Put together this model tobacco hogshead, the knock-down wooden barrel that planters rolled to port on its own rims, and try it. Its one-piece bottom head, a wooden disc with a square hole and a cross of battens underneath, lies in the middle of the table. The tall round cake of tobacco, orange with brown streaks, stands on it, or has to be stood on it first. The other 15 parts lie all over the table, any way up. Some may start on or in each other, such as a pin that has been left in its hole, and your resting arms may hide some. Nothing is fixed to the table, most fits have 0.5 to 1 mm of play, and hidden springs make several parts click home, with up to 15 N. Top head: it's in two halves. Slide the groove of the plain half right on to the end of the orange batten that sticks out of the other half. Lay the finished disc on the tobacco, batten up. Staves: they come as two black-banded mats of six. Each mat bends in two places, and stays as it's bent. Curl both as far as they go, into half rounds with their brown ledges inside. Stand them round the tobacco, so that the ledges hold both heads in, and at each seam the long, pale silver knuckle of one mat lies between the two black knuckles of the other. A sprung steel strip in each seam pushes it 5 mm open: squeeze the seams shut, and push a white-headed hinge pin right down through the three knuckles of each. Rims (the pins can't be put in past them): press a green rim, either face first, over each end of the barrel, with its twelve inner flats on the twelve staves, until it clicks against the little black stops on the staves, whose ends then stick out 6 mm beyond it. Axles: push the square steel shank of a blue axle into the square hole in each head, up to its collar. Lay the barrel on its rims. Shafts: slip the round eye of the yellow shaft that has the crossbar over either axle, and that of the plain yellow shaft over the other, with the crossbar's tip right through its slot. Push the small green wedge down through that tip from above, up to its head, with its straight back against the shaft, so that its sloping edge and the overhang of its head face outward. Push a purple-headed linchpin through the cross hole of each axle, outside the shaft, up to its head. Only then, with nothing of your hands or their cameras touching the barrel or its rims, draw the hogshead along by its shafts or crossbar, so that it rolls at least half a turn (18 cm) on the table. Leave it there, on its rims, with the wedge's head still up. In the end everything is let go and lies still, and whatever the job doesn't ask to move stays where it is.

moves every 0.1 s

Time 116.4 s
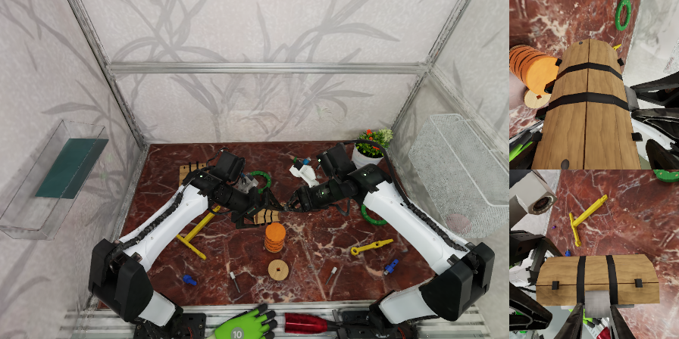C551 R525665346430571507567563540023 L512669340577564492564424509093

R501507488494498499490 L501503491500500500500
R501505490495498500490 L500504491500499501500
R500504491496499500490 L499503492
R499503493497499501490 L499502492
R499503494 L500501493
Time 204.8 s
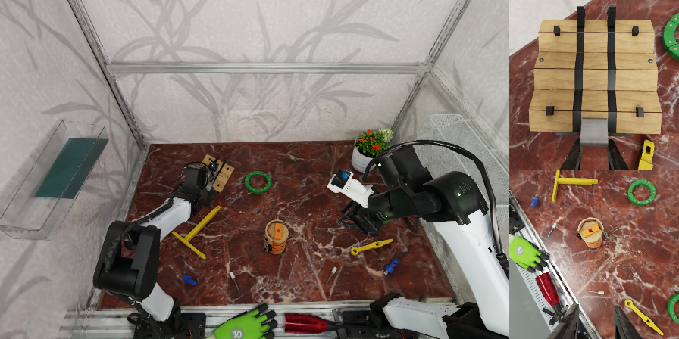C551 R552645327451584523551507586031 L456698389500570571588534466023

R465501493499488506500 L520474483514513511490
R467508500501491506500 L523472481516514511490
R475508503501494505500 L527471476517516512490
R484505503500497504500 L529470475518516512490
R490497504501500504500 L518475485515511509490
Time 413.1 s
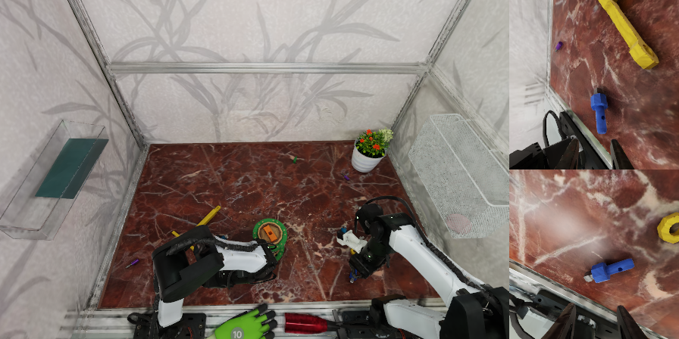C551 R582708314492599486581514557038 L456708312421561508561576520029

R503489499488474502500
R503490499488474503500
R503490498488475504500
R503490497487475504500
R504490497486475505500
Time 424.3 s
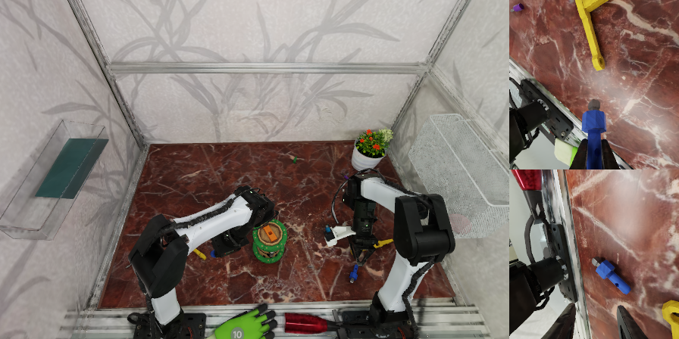C551 R582707321495576435509565575038 L473695324461591486576541550012

R499497498505526485500 L533477501494485479490
R498499500506526486500 L534476502495484479490
R498500502507526486500 L536476503494483479490
R498502503508526486500 L537476504494483479490
R498503506509526487500 L538476505493483479490
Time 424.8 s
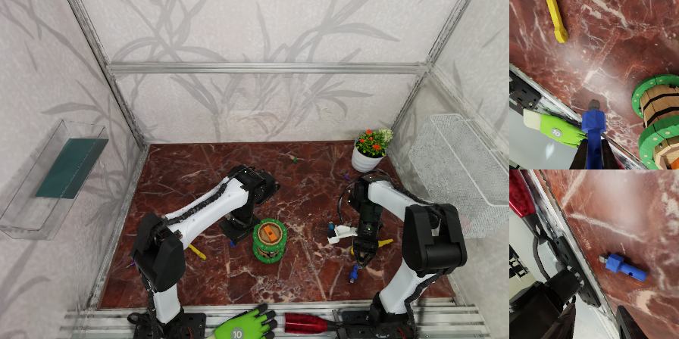C551 R583704318491579439541559570038 L487687330490598482574520564012

R497504507509526487500 L539476505492483479490
R497507511509520491500 L528482501493487485490
R497508512510520491500 L529481501492487485490
R497509513511522490500 L532479503492486484490
R498510515511518493500 L526481503493489486490
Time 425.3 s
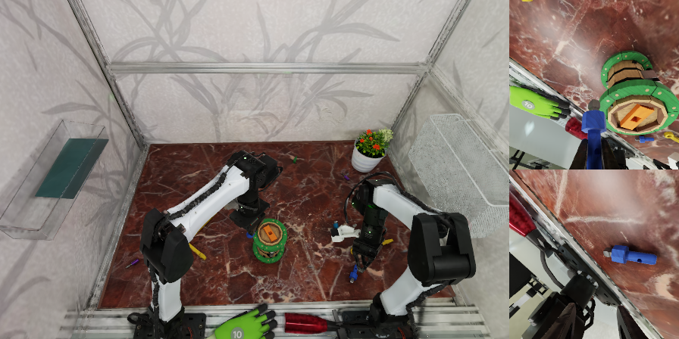C551 R583702315489580442564551558038 L499681335512597478565509575012

R497510517513519492500 L529481504494488484490
R497511519513520492500 L531481505495487483490
R497512519513517493500 L529483505496489484490
R497512521515519493500 L531493509498489483490
R497513522515520492500 L531501512499490483490
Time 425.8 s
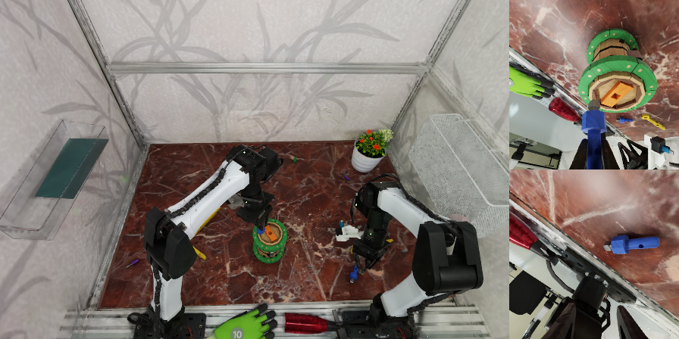C551 R583701312487582444578543545038 L507678336526594476556506583012

R497513523515518493500 L529503512500491484490
R497513525516520493500 L523500509501494487490
R497514525517522492500 L518495507502497489490
R497514525517525491500 L514493505502498490490
R497514527518526490500 L511493504502499491490
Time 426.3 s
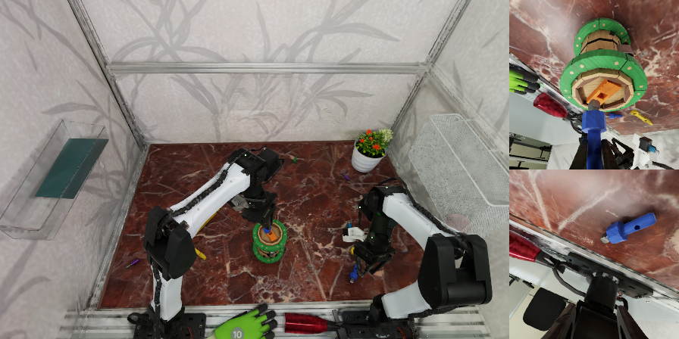C551 R583699310486585449591532527038 L511680338532592478551503586012

R497515530519527490513 L510493503501499492490
R498516530519528490513 L510492503501499492490
R498516531519529491507 L508491502501500493490
R498515532519529491500 L505493501501500495490
R497515533519529491500 L503494500502500497490
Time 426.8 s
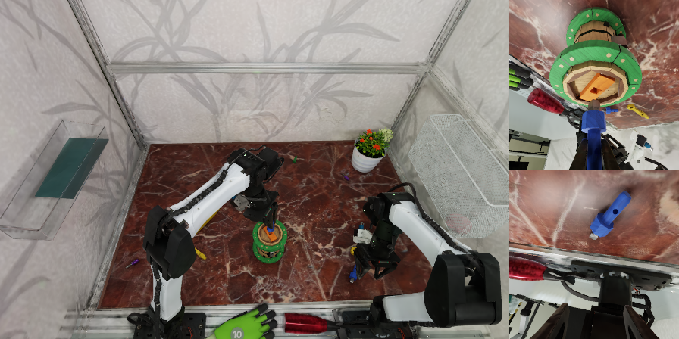C551 R584699307484588456598517500050 L513680339538590478551500586012

R497516533519529491500 L501495500
R497516533520529491500 L500495499
R497516534520529492500 L499497499
R497516536520529492500
R496516537519529493500
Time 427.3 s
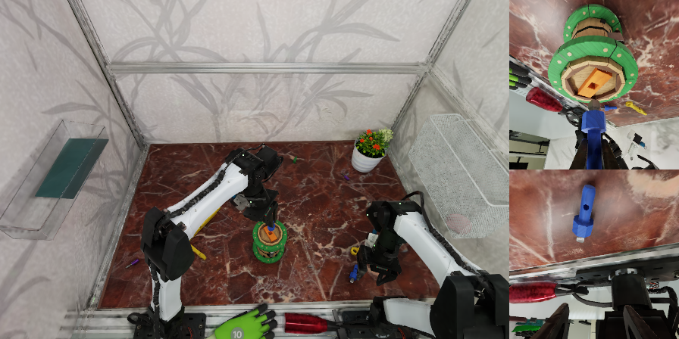C551 R584700305484592464595505470050 L513678339539590479550498586012

R496518537519525494500
R495519537519521495500
R495519537519518496500
R495517539520514497500
R496515540520509499500
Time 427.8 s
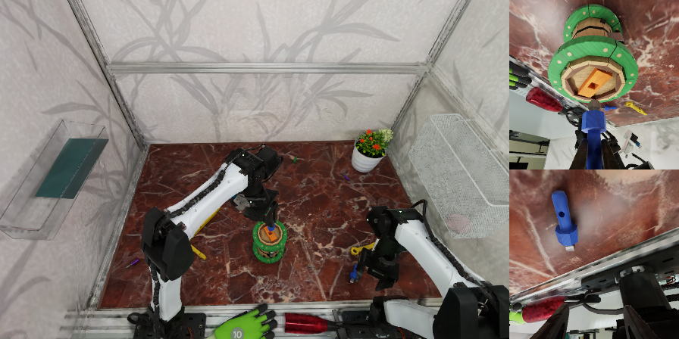C551 R584703303484593468587497450050 L513678339539590479550498586012

R496512541519506500500
R496511541519504500500
R496511541519503501500
R496511540519502501500
R496510538518501501500
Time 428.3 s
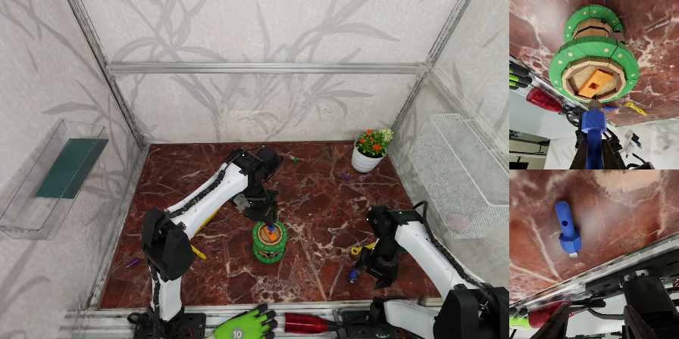C551 R583704305484595472585498447050 L513678339539590479550498586012

R497508535516501501500
R498507532515500501500
R498506528513500501500
R499505524511500500500
R499503519509500500500
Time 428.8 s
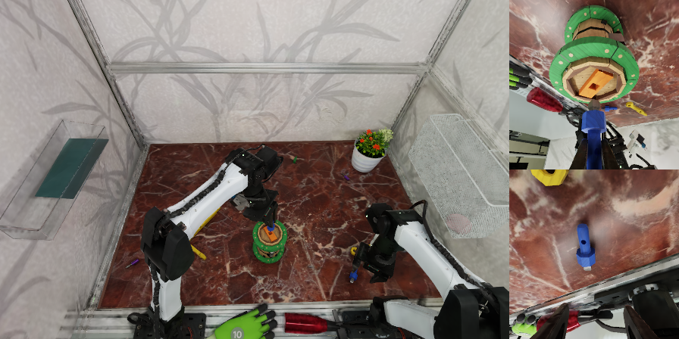C551 R583706311483597480584503446050 L513678339539590479550498586012

R500502514506500500500
R500501509504500500500
R500501505
R500500502
hold
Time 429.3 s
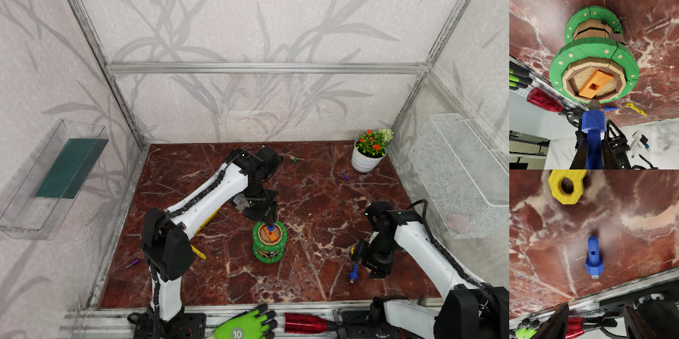C551 R583706314483597485584506447050 L513678339539590479550498586012

hold
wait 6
R500512501498499499500
R499521502496498499500
R499528503495497499500
R499527505496498499500
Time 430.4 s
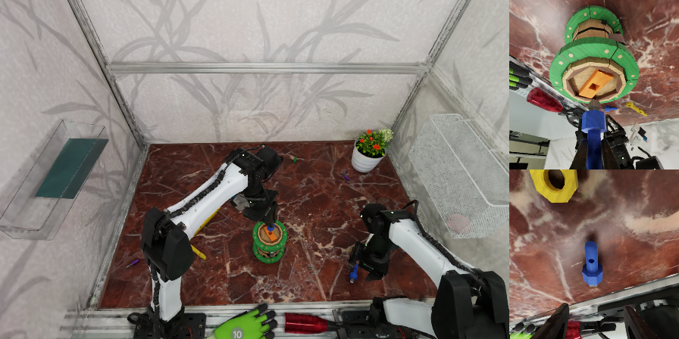C551 R582712313484596478585502448050 L513678339539590479550498586012

R500518507
R500515506
R500514503501498499500
R500515500
R500514500
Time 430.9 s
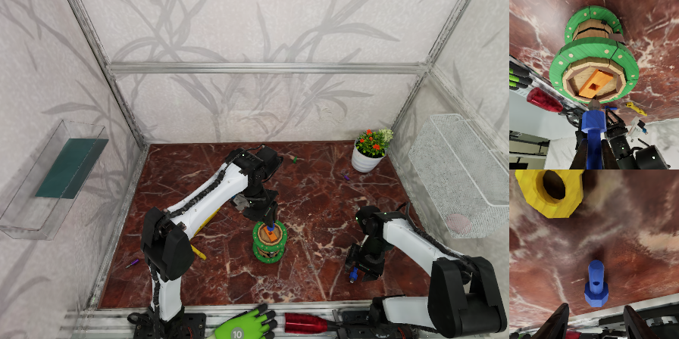C551 R581717314484596477586502449050 L513678339539590479550498586012

R501512500
R501512500
R500512499
R500511499
R501508500
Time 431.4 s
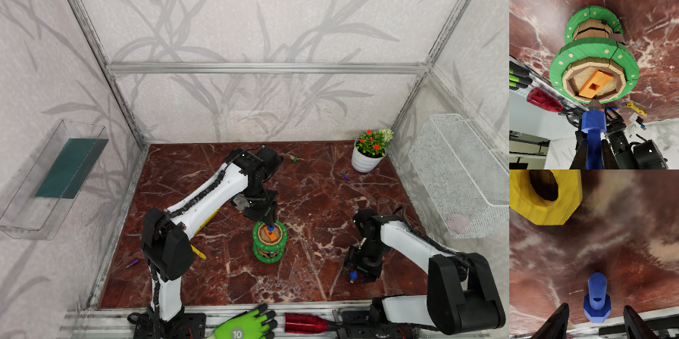C551 R581720313485596478586502450050 L513678339539590479550498586012

R501506500
R501504500
R502504499
R502504498498500499460
R502504498498500499460
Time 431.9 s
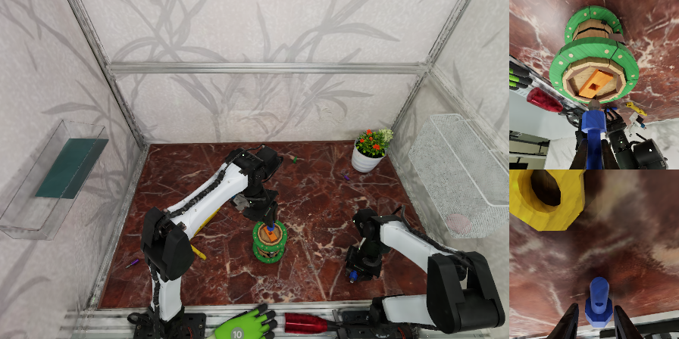C551 R581721314485596478586502450027 L513678339539590479550498586012

R502503499499500499469
R501502499499500500480
R501502499499500500480
R501502499499500500480
R501502499
R501502499
R501502499
R501502499
R501502499
R501502499
R501502499
R501502499
R499491500499502500490
R498480502499505500490
R495472508499512499490
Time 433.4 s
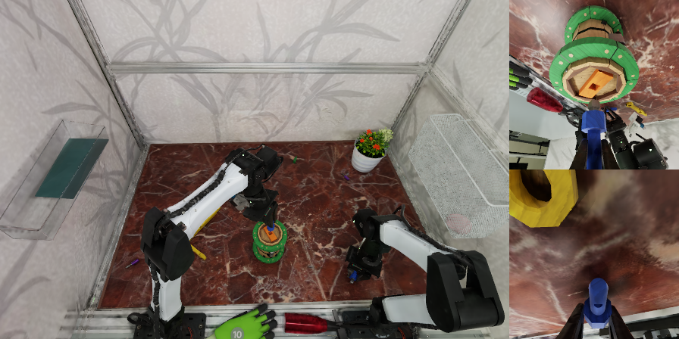C551 R581719314485596477585501448022 L513678339539590479550498586012

R492466515501519499490
R486469520501524500490
R482473521500526501490
R479480523499527501490
R477484526499528502490
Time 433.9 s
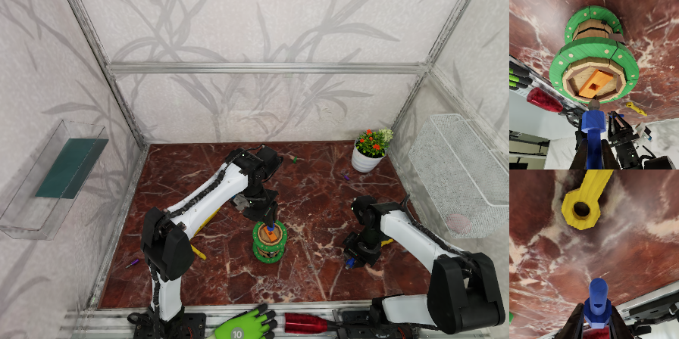C551 R577711322482597483568500427022 L513678339539590479550498586012

R477488529499529502490
R476489533500529502490
R476489536502529502490
R475490537503529502490
R475492537503529502490
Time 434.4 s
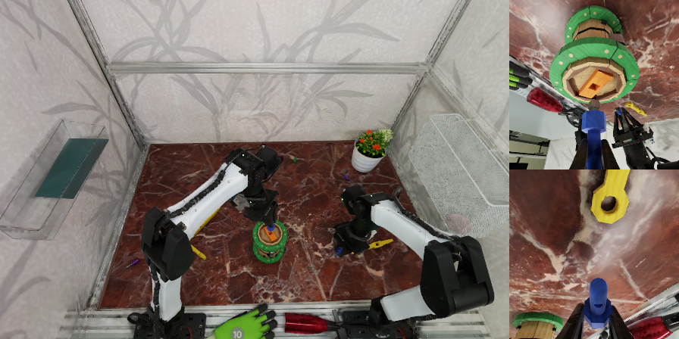C551 R569710331479597487541497409022 L513678339539590479550498586012

R475494538503529502490
R477500537503529502490
R478506536504529503490
R482513530504525503490
R486518526505521503490
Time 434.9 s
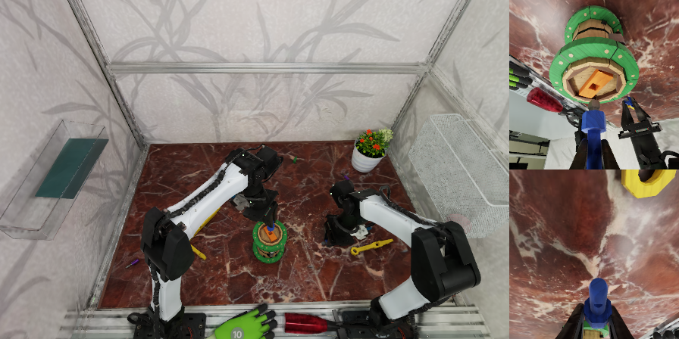C551 R563714341477597495511498401022 L513678339539590479550498586012

R490517517504514502490
R493515511503509502490
R495509511503505502490
R496507509503502502490
R497504507503501501490
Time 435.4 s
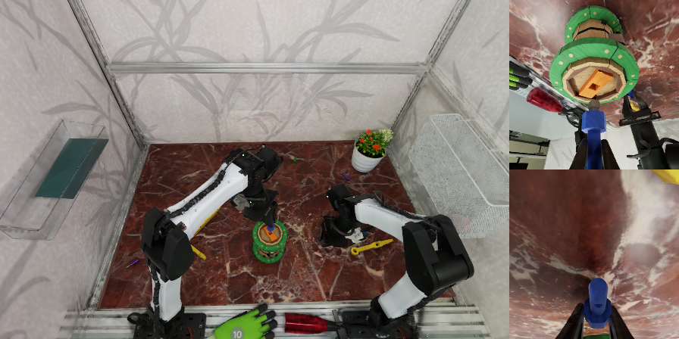C551 R562721343476597498502498400022 L513678339539590479550498586012

R497501505503501501490
R497499505
R498499504
R498499504502500501514
R498499504502500501512
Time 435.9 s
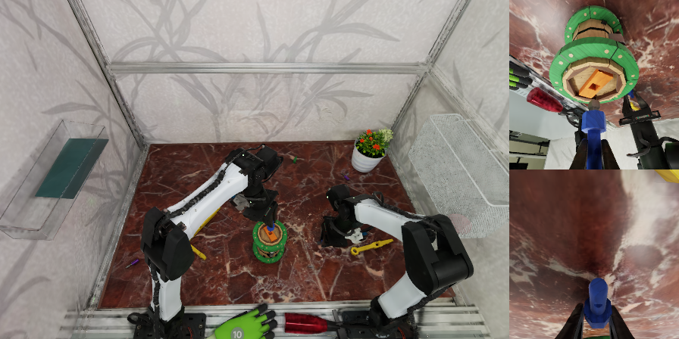C551 R561721343476597499501499400027 L513678339539590479550498586012

R498499504502500501510
R498498503
R498498501
R499499500
R503490500500498501500
R507480501501496501500
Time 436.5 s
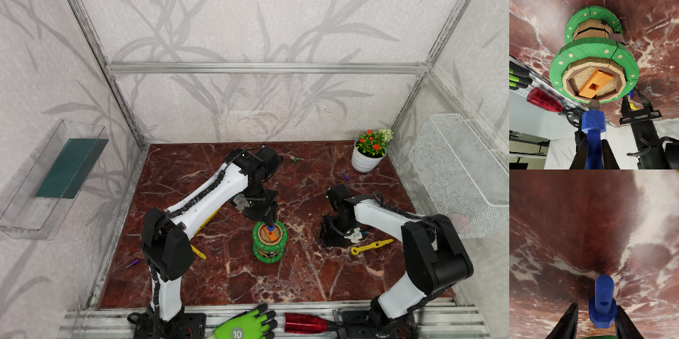C551 R561721343475597499501500400033 L513678339539590479550498586012

R507479501503488502500
R505478504505481504500
R503481504507476505500
R502484502507473505500
R502484502507472505500
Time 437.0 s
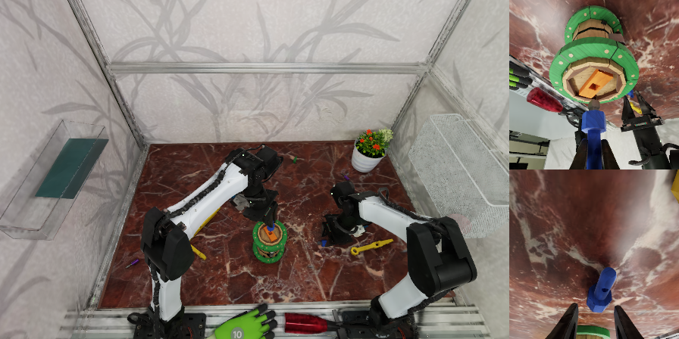C551 R563717343473596497523503403033 L513678339539590479550498586012

R502483503508471506500
R502483504509471506500
R502485503509471507500
R501487503507478506500
R500488504506486504500
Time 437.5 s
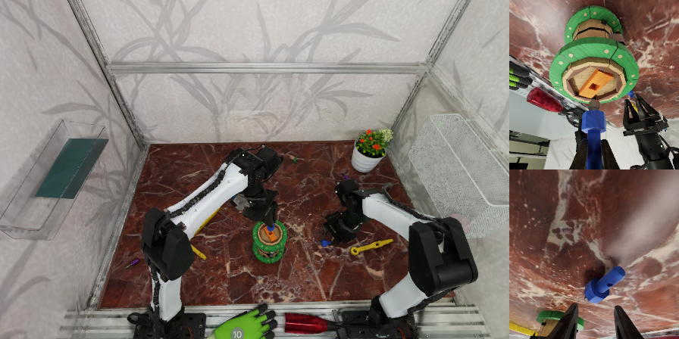C551 R564715343469595495550511414033 L513678339539590479550498586012

R499489505504492503500
R499490505503495503500
R499490505503497503500
R499490505503498503500
R499491505502499502500
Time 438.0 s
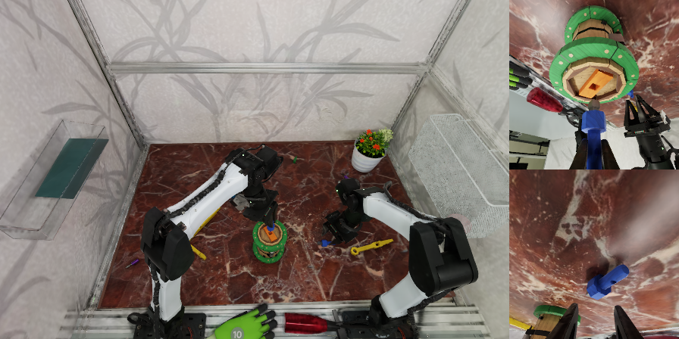C551 R564714343468594495554514417033 L513678339539590479550498586012

R499493503
R500496502
hold
hold
hold
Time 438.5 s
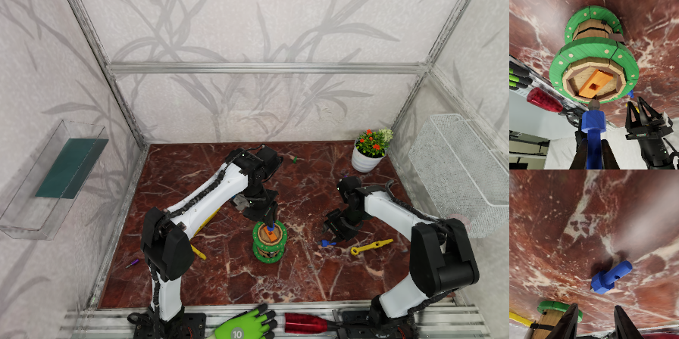C551 R564712344467594496554515417033 L513678339539590479550498586012

hold
R501499500503493501500
R501497500505485503500
R502495499507479504500
R502494499508476505500
R502493500509474505500
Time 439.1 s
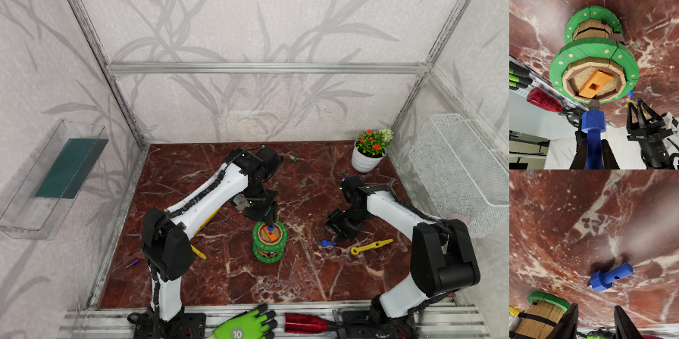C551 R565711344464593495567522429033 L513678339539590479550498586012

R501493500510473506500
R501493500510473506500
R501493500510473507500
R502493500511473507506
R502493500511473507506
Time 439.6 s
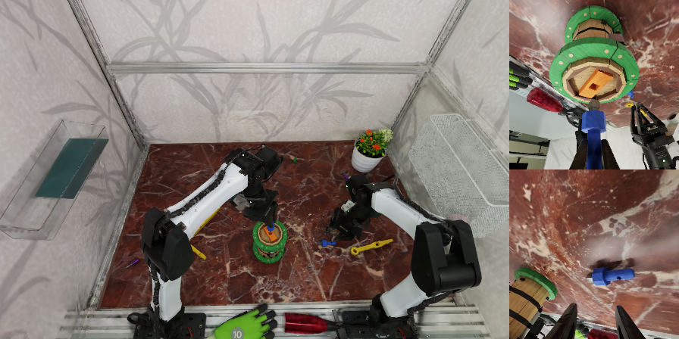C551 R566709344459591494583534456036 L513678339539590479550498586012

R502495499511473507500
R501494499512473507500
R502495499512473508500
R502496499513473508500
R502496500513473508500
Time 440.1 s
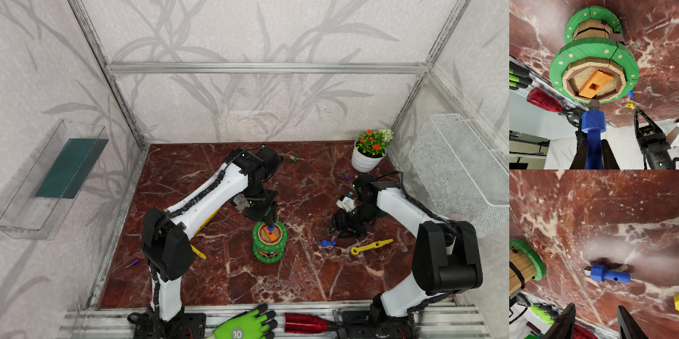C551 R568707344454589493589545488038 L513678339539590479550498586012

R502496499513474508500
R502497499513474508500
R502498499514474508500
R502499499514474509500
R501500499514475509500
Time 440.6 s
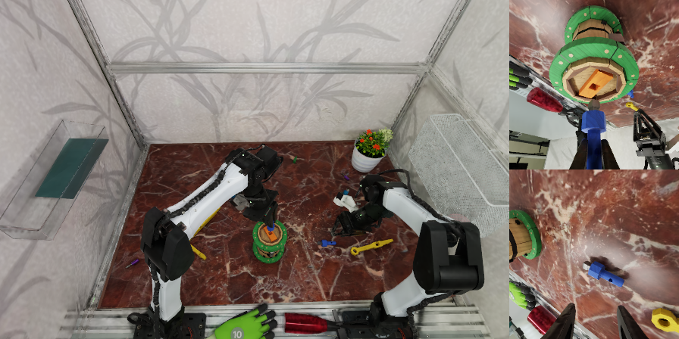C551 R570706345449586495583550522038 L513678339539590479550498586012

R501501498514475509500
R501502497514475509500
R501504496513475509500
R501506495513476509500
R500507495513476509500
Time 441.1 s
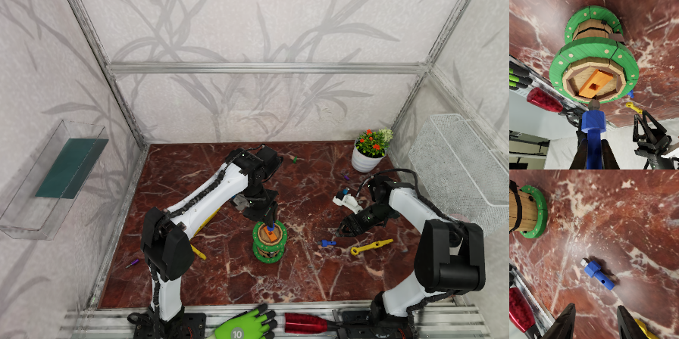C551 R573705346445583497569548554038 L513678339539590479550498586012

R499508494513476509500
R499509493513476509500
R499510492513477509500
R499511491513477509500
R498511491513478509500
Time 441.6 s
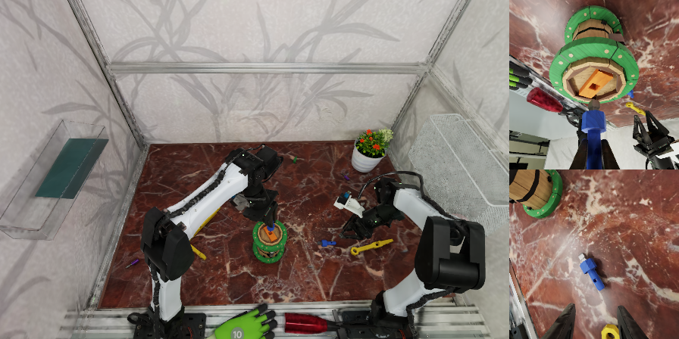C551 R575706346440580498548537580038 L513678339539590479550498586012

R498511492514478509500
R498512492515478509500
R498512493516479509500
R497512493516479509500
R496512494516480509500
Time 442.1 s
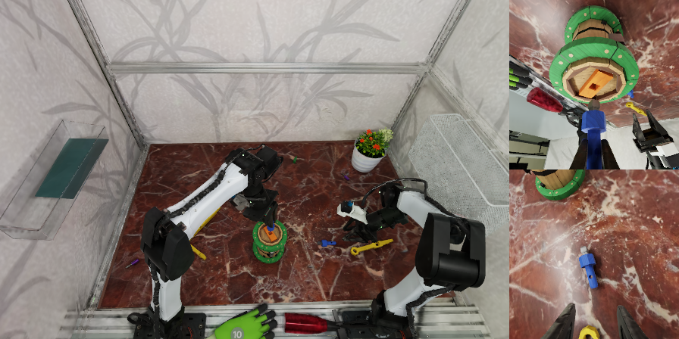C551 R577707346435576500523520595038 L513678339539590479550498586012

R495512494516480509500
R493513493516481509500
R492514493515482509500
R492512493510487507500
R493509494504493506500
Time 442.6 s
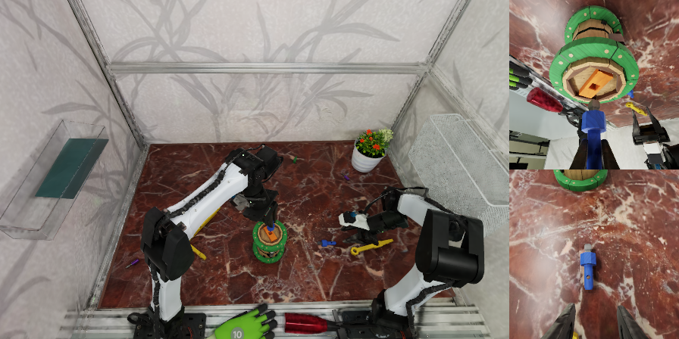C551 R576710346431573501501500600038 L513678339539590479550498586012

R493507494500497505500
R494506493497499505500
R494507492496500504500
R494507491495500504500
R495506492495500504500
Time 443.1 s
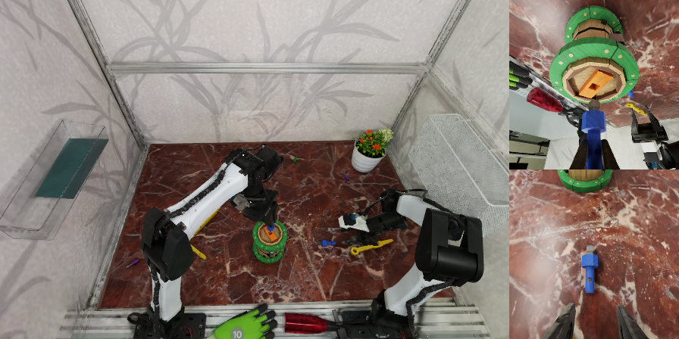C551 R575711345430571501499499600038 L513678339539590479550498586012

R497503496497500503500
R498500498
R499499498
R499500498
R500500498
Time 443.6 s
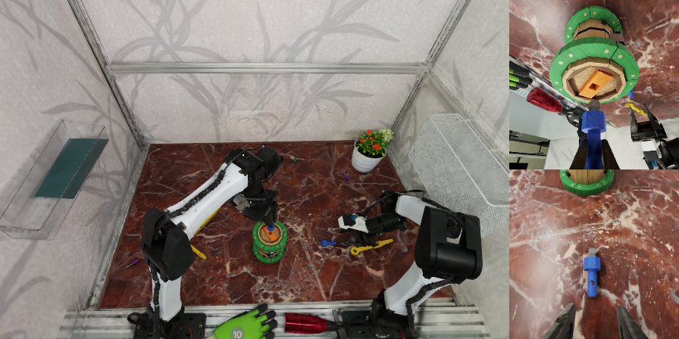C551 R575712344428570500499500600038 L513678339539590479550498586012

hold
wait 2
R494507498
R489513497
R486517498
R486515502501500500500
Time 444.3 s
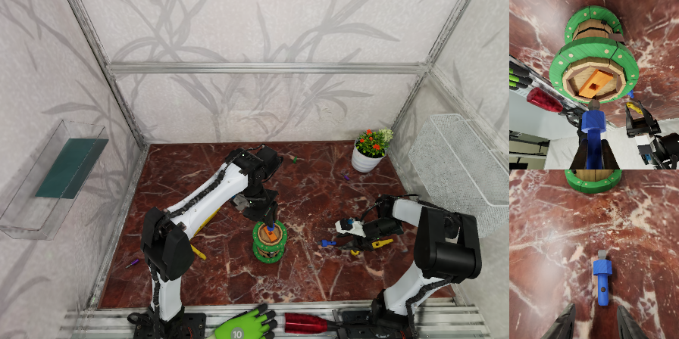C551 R572715341428569497499503600038 L513678339539590479550498586012

R490510507
R492509508
R492508507
R491509506
R491508505
